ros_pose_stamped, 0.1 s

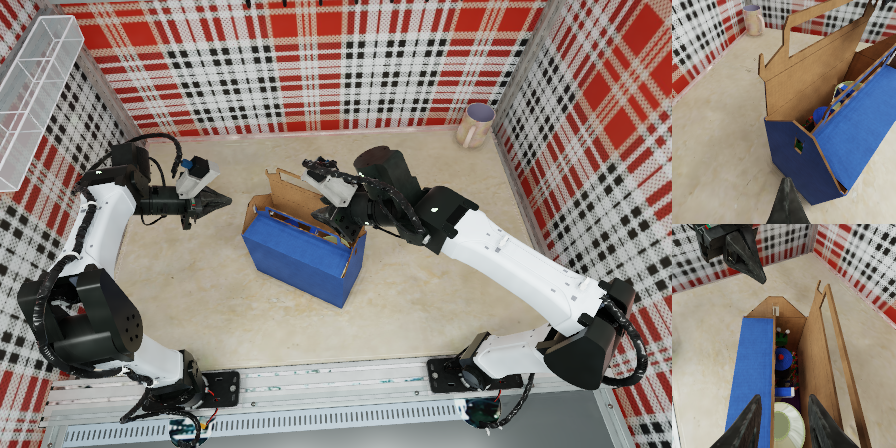R 268 9 302, 43 69 -58, 87 -50 5, 35. L 338 211 242, 26 -84 -47, -96 -29 0, 0. Camera -111 3 874, 51 -3 -86, -6 -100 0
right_pose: {position: {x: 0.2685, y: 0.0086, z: 0.3021}, orientation: {x: -0.762, y: -0.456, z: -0.409, w: 0.211}}
right_gripper: {position: 0.0350}
left_pose: {position: {x: 0.3381, y: 0.2106, z: 0.2418}, orientation: {x: 0.690, y: -0.509, z: 0.413, w: 0.306}}
left_gripper: {position: 0.0000}

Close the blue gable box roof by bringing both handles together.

right_pose: {position: {x: 0.2899, y: -0.0066, z: 0.3365}, orientation: {x: -0.767, y: -0.466, z: -0.386, w: 0.214}}
right_gripper: {position: 0.0357}
left_pose: {position: {x: 0.3380, y: 0.2106, z: 0.2417}, orientation: {x: 0.690, y: -0.509, z: 0.413, w: 0.306}}
